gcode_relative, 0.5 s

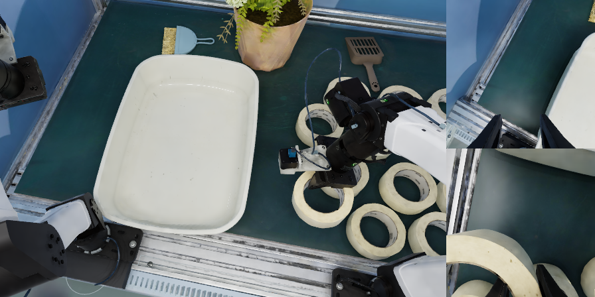R 189 -132 101, -10 31 -94, 97 25 -2, 26. L 188 421 261, 42 24 -87, 49 -87 0, 42. Camera -117 -1 746, 47 9 -88, 19 -98 0

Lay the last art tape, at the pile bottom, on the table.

T1 G91 G1 X-8.6 Y-6.7 Z-24.6 A1.2 B-0.2 C1.5 S0.0
T2 G91 G1 X0.0 Y0.0 Z0.0 A0.0 B0.0 C0.0 S42.5
